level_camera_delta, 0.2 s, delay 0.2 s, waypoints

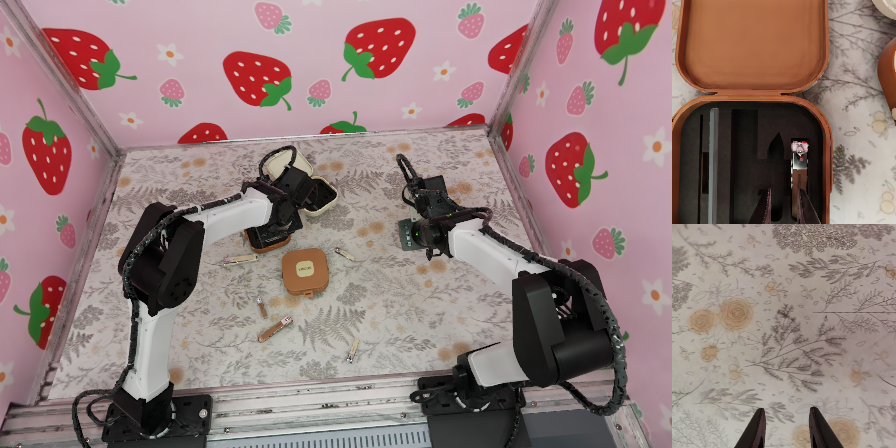R 163 758 481, -9 85 52, 99 0 17, 29. L -165 813 538, -20 89 41, 92 3 38, 17. Camera 849, -2 83 56, 100 2 0

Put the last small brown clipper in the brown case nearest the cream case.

R500499500500500500501 L529447424498495490508
